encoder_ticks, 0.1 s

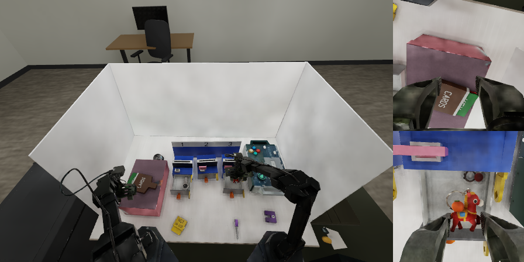R joints 20 16 25 -3 43 24, 356 -158 96, 8 0 -100, -1 -100 0, 36. L joints 36 -27 47 -4 65 26, 180 406 227, 9 1 -100, -18 98 -1, 50. Camera -123 36 1010, 69 4 -72, 3 -100 -3
2272,2233,2338,2012,2540,2316,36,2457,1743,2588,2001,2792,2346,50

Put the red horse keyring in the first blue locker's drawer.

2364,2271,2261,2021,2603,2211,23,2457,1743,2588,2001,2792,2346,50
